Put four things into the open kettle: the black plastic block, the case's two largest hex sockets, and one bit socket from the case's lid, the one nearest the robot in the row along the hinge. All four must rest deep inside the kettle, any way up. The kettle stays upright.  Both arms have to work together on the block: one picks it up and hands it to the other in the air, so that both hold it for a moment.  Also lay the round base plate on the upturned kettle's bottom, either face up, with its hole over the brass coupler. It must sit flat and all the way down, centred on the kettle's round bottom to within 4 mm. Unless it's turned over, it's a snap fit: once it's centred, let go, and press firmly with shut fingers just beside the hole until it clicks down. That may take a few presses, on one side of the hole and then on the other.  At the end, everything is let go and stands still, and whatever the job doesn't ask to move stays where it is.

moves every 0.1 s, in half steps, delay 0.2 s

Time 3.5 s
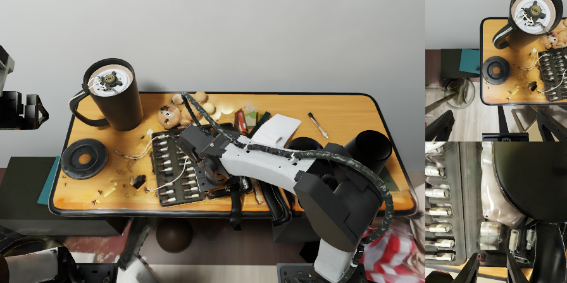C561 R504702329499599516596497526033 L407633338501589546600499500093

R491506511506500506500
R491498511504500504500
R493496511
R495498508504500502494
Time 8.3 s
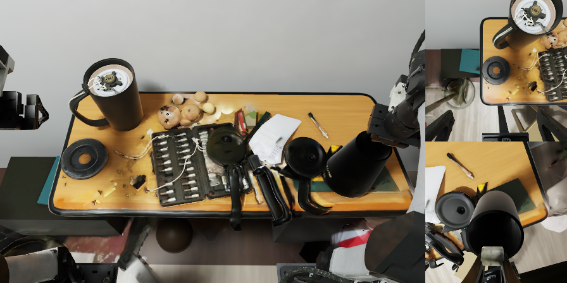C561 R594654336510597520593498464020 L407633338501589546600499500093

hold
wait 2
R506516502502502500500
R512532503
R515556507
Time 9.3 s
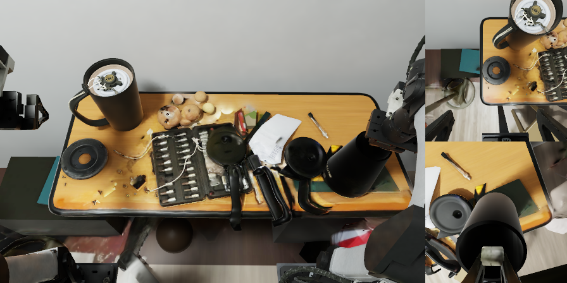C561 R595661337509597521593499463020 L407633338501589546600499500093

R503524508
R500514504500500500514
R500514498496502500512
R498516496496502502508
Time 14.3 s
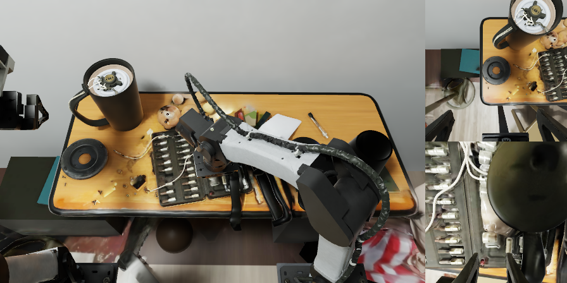C561 R503695336498598518598499519032 L407633338501589546600499500093

hold
R496512496
R492526497
R492542497
R496552496
R500552498
R498544500
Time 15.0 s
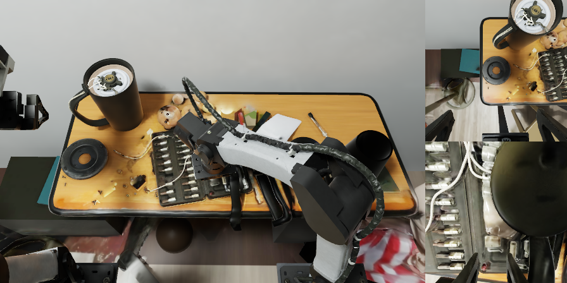C561 R502699336498598518598498519032 L407633338501589546600499500093

R496526502
R496512504
R496506502
R498504500
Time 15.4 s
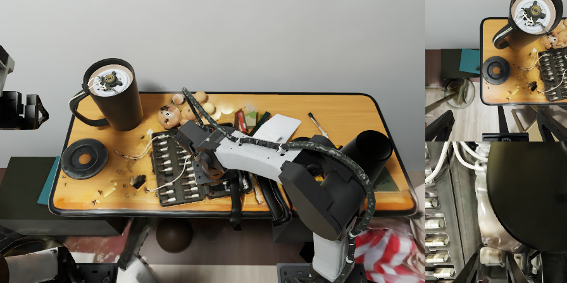C561 R502705335498598518598498519032 L407633338501589546600499500093

R502506500502500500494
R502506498500500500494
R502504498500500500488
R502502498500500500488
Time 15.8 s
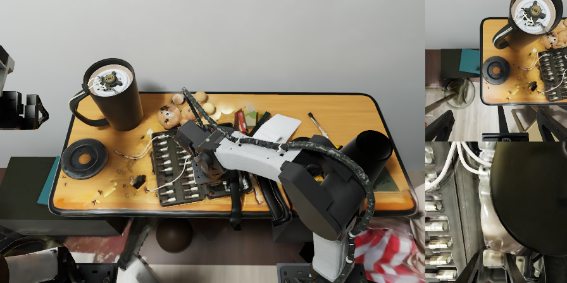C561 R502705336498598519598499519028 L407633338501589546600499500093

R502502498500500500488
R502502498500500500489
R502502498500500500494
R502502498500500500494
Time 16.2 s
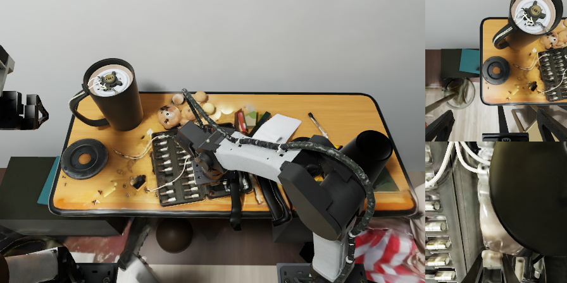C561 R502705336498598519598499519020 L407633338501589546600499500093

R502502498500500500494
R502502498500500500504
hold
hold
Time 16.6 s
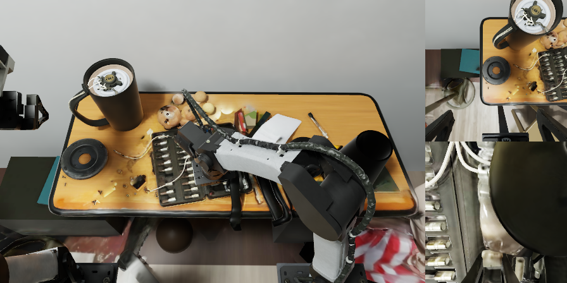C561 R502705336498598519598499519020 L407633338501589546600499500093

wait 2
R502482500
R500462498
R504424498
R502386502
R525356508504506504500
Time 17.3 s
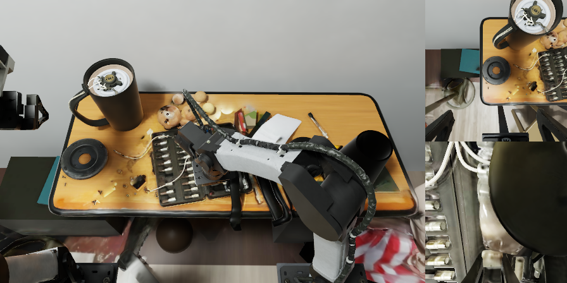C561 R502705335498598519598499519020 L407633338501589546600499500093

R549342511506512506500
R600360503504518504500
R640382502502526500500
R658398501502528498500
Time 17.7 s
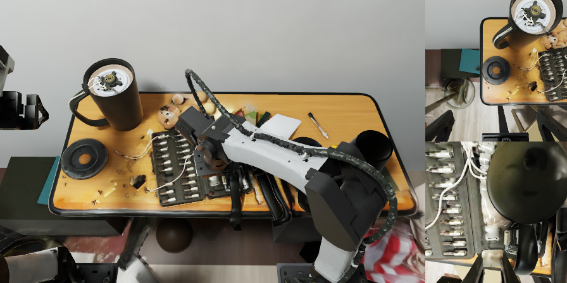C561 R504691335498598519598499518020 L407633338501589546600499500093

R662410493500524498500
R658416491500522498500
R656418489500520498500
R651416488500518498500
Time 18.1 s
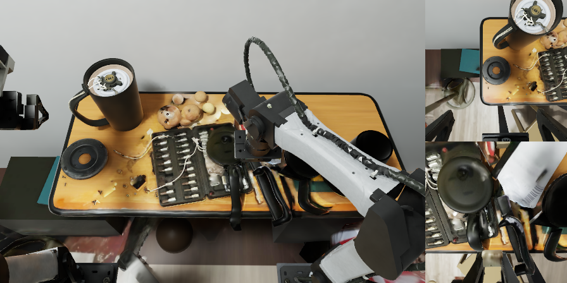C561 R530673337501598521600499498020 L407633338501589546600499500093

R647414486502516500500
R644410492504516502500
R640408492506514502500
R634426493506512502500
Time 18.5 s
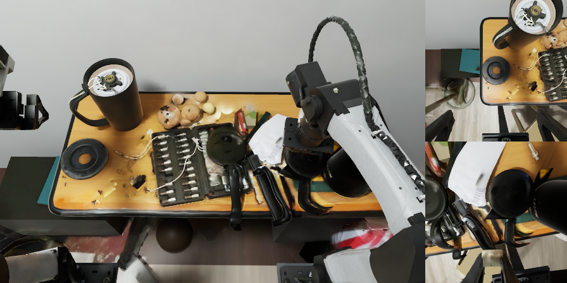C561 R556664337507598520598497480020 L407633338501589546600499500093

R626446491506510502500
R610468492504506502500
R598480497506504502500
R573484505506498504500
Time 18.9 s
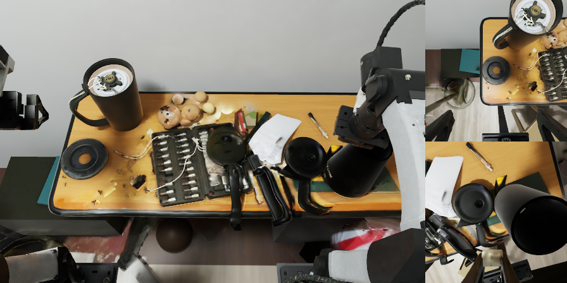C561 R578656337510598520594497466020 L407633338501589546600499500093

R555484510508498501500
R529480516512494501500
R511474519514492501500
R503472518514494501500
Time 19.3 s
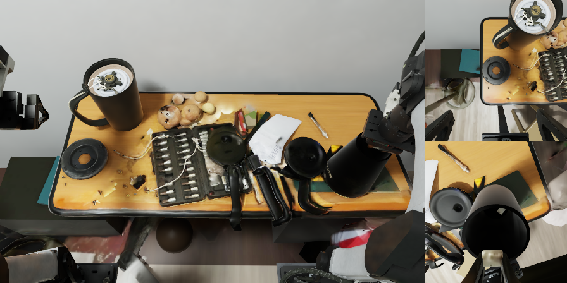C561 R593657334510598516592497460020 L407633338501589546600499500093

R503472516512494499500
R503472514512496499500
R503472514512496499500
R503476512510498499500
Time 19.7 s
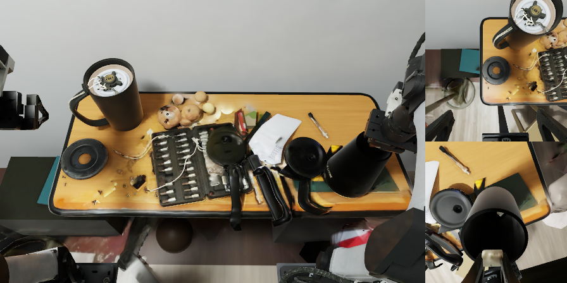C561 R594658335510598517592498462020 L407633338501589546600499500093

R502484506506500500500
R500492502
hold
hold
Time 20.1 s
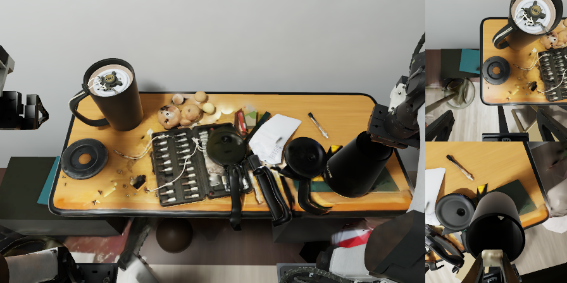C561 R594655337510597521593499463020 L407633338501589546600499500093

hold
R502514502
R506528506
R509550509
R511566509
R511564511
R511554515
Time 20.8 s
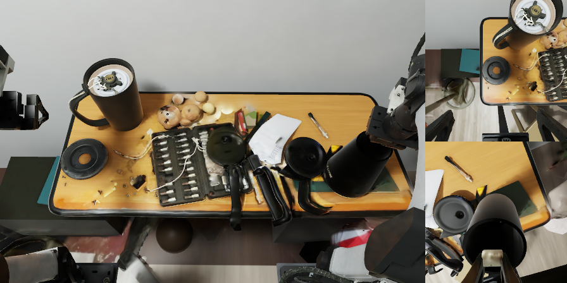C561 R595658338510597521593499462020 L407633338501589546600499500093

R507536514
R505524510
R502518504500500500514
R500518500498500502509
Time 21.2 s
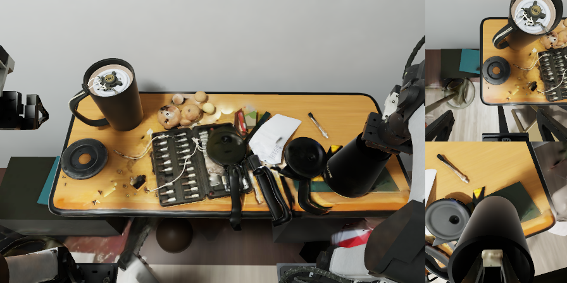C561 R596664339510597522593499462020 L407633338501589546600499500093

R498518496496500502505
R497520492
R497516492
R498510496
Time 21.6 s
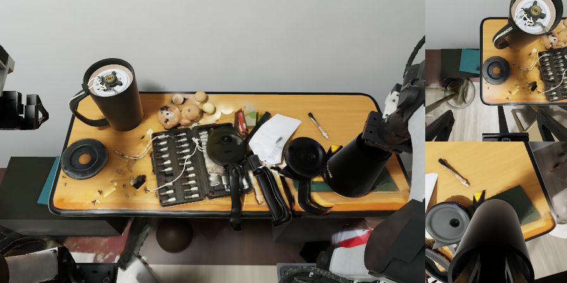C561 R597665340510596524593499462030 L407633338501589546600499500093

R500504500
R500504500
R500504500
hold
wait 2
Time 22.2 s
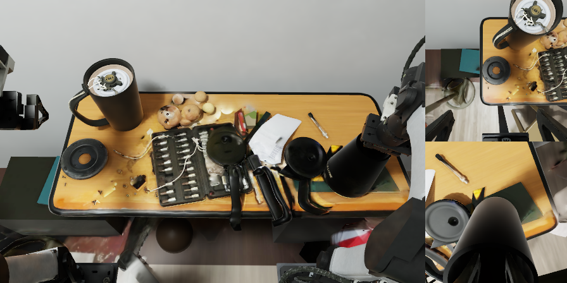C561 R596666339510597522593499462030 L407633338501589546600499500093

hold
R498482494
R495462490
R491432483
R489404479502498498500
R454414475498480498500
R418436470492460497500
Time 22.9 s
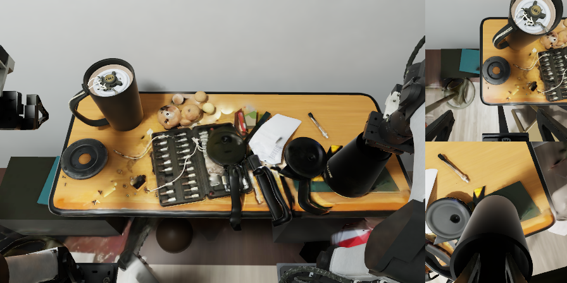C561 R596661339510597522593499462030 L407633338501589546600499500093

R385466466488442495500
R373478467489432493500
R376488469491428491500
R376502469491426491500
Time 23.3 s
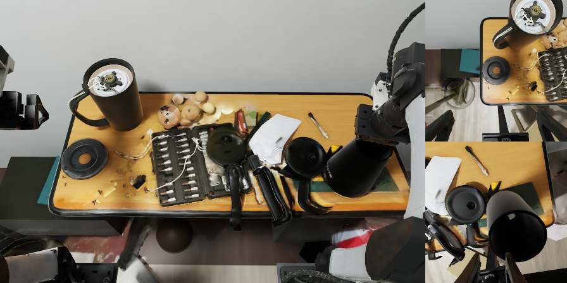C561 R587654338506597521597498478030 L407633338501589546600499500093

R374526469489420489500
R374540469489418487500
R372546473493414486495
R371548483495414488495
